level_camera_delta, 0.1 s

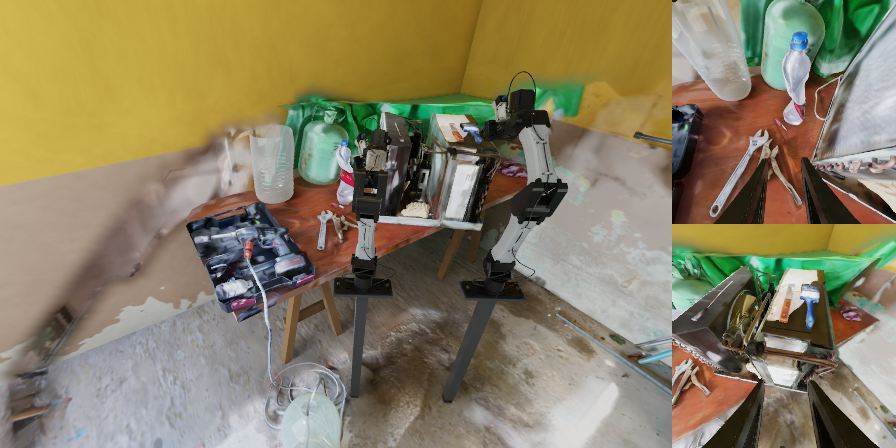R 562 407 1149, -6 48 87, 100 0 7, 46. L 97 572 1217, -33 54 78, 92 0 39, 35. Camera 874, 0 58 82, 100 -1 0

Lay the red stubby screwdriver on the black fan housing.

R500500500500500500501 L483540514495493499501
